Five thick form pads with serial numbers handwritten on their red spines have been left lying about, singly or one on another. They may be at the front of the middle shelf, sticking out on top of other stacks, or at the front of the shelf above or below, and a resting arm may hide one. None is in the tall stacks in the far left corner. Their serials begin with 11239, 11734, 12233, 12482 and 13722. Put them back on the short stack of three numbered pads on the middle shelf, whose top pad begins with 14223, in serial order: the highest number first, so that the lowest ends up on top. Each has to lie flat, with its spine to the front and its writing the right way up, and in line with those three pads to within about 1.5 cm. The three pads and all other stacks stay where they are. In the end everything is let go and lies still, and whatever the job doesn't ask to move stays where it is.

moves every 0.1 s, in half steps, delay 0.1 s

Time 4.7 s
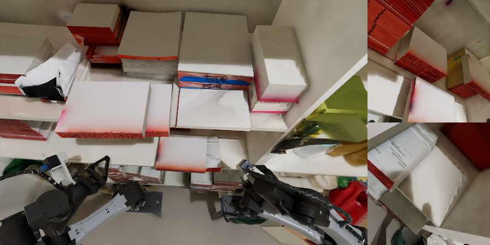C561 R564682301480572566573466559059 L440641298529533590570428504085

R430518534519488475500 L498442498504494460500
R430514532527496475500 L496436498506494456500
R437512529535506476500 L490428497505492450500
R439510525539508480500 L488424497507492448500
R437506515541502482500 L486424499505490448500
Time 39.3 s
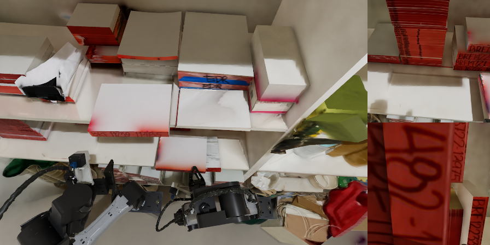C561 R516707310490507599498400506058 L437648300498542591600499503083

hold
hold
R500494500498500500481
R500488500498500500481
R498482500498500500460
R494476498498500506460
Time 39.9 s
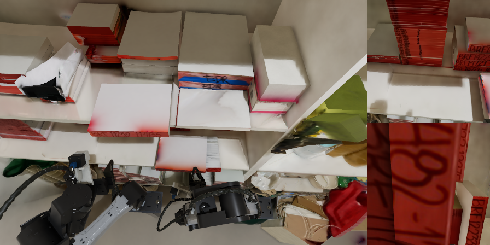C561 R517707310491508599495400507035 L437648300498542591600499503083

R492474498500500506466
R492476498502498504466
R494466492502498502466
R493454488
R493438480
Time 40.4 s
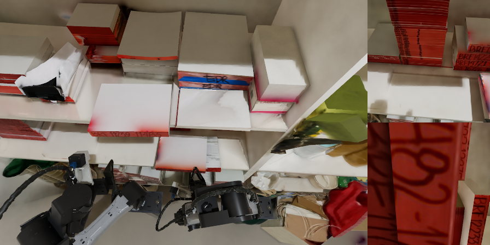C561 R517705310493510599498400509034 L437648300498542591600499503083

R495424476
R493422478508494500490
R489420485512492501490
R483432491512488503490
R478444495512486503490
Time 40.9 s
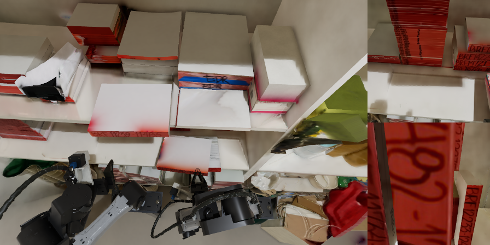C561 R520699306499513599497401513033 L437648300498542591600499503083

R472452496512482505490
R468454496512482505490
R468454496512482505490
R466456496512482505490
R468460498512482503490
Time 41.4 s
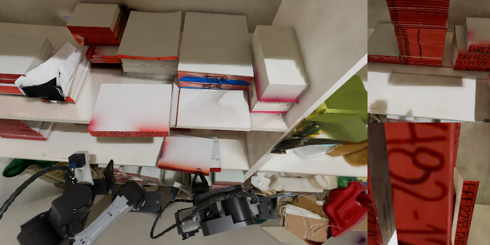C561 R520698306500512599498401512033 L437648300498542591600499503083

R472464500512482501490
R474470499510482501490
R478476499508484502490
R482484499504488502490
R488492499502492502490
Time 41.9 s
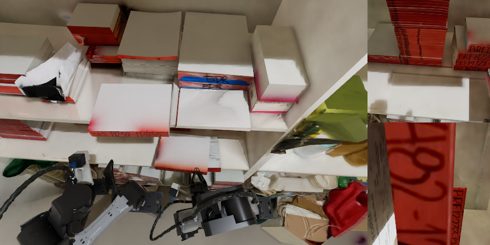C561 R517693306492508599498400508033 L437648300498542591600499503083

R496500500
R500506500
R502508500
R502508500
R502506500
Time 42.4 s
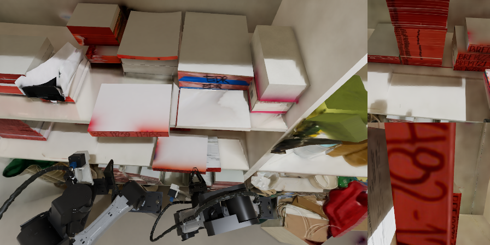C561 R516693306491507599497400507033 L437647300498542591600499503083

R502504500
hold
hold
hold
hold
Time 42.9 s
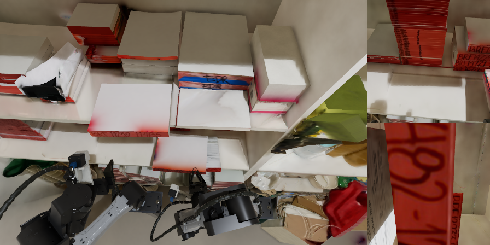C561 R516693306490507599498400507033 L437647300498542591600499503083

R498498502498504500490
R494494504496504502490
R482484507494502504490
R470478510494500506490
R463470514496500508490
R459466518500498506490
R453460523502498508490
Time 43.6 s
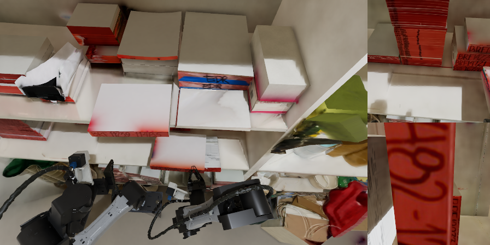C561 R514690307491512599500401512033 L437647300498542591600499503083

R449452523507498512490
R447442527511498513490
R443434527517500515490
R446426531519502521490
R446414533521504525490
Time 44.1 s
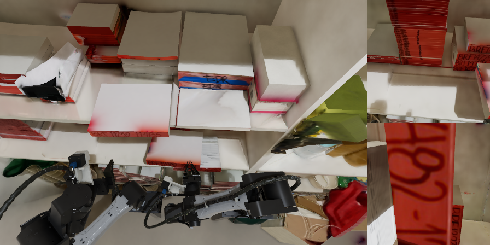C561 R510687311492520598499402520033 L437647300498542591600499503083

R448406537522504531490
R448398539522506535490
R450402537522506535490
R452406533520506535490
R461418526518506531490
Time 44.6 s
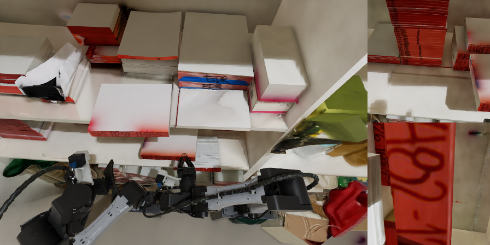C561 R504681317489518598493402517033 L437647300498542591600499503083

R469426524516506529490
R475430517512508535490
R477432513510508542490
R477432511509508548490
R477432511509508552490
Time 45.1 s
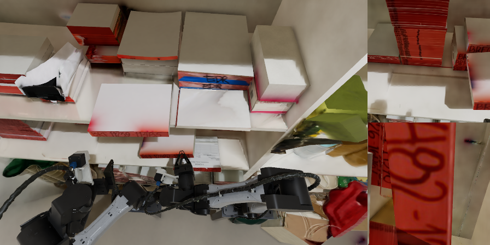C561 R503680318489516598482403514033 L437647300498542591600499503083

R476434509509508554490
R476434509507508556490
R478438509507508554490
R480444507507508550490
R480450505506508546490
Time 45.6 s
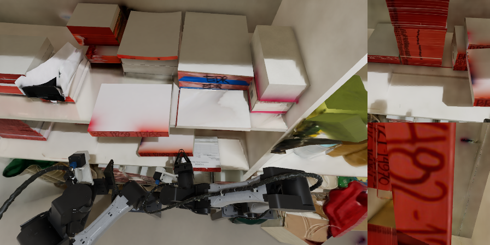C561 R503678319489515598487402513033 L437647300498542591600499503083

R480456503506506540490
R482462501506506536490
R486468501506506532490
R492476500503504526490
R494484500503504520490
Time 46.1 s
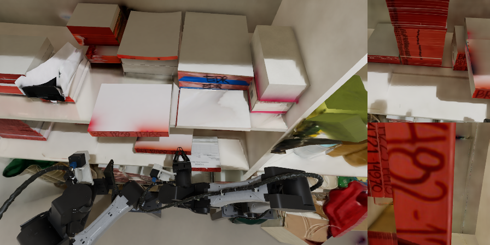C561 R500673320489512599499401512033 L437647300498542591600499503083

R498488500503504514490
R498492500503502510490
R498496502502502506490
R500498500
R502504500
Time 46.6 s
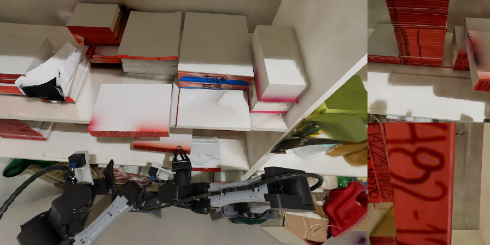C561 R500671320490509599509401510033 L437647300498542591600499503083

R502508500500500492490
R502508500500500492490
R500508500500498492490
R500508500500498492490
R498514508497498488490
